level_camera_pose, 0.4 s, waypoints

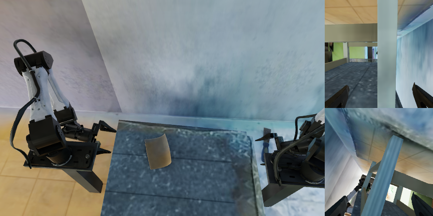R 365 930 386, -76 63 13, 12 34 -93, 92. L -263 890 431, 93 34 -12, 13 0 99, 92. Camera 1119, -4 83 55, 100 5 0
R591733346424563513512534407092 L434723358593534488513500599092

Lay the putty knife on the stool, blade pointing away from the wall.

R601743353453588506557536426092 L434723358593534488513499599092
